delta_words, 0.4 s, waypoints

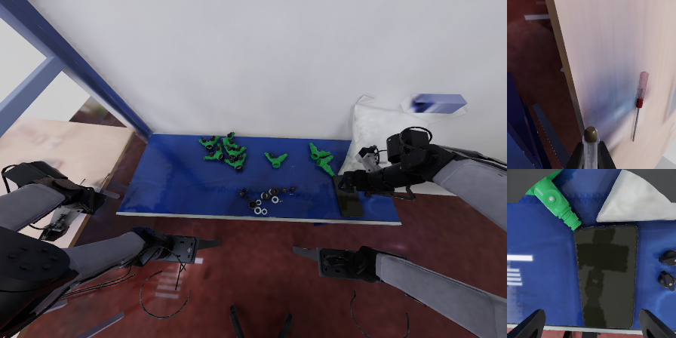R 347 482 164, -6 99 14, 99 7 -8, 91. L -589 487 114, -61 79 7, -77 -61 19, 13. Camera 562, -1 90 44, 100 2 0

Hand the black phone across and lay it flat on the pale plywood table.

R right 9 down 7 near 4 tipnear 1 ccw 1 tipright 2 open 1 L left 44 up 1 near 15 ccw 6 tipleft 4 close 13
